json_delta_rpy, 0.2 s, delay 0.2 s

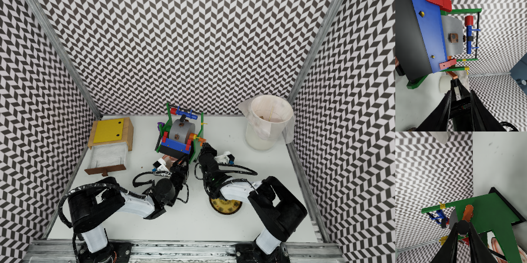R 398 -93 164, 97 6 -22, -23 10 -97, 17. L 323 -5 182, 95 -32 5, -6 -3 100, 34. Camera -103 -68 887, 63 2 -78, 1 -100 -1

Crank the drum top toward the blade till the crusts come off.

{"right": {"position": {"x": -0.9, "y": -0.2, "z": -5.8}, "grip": 0.01}, "left": {"grip": 0.35}}
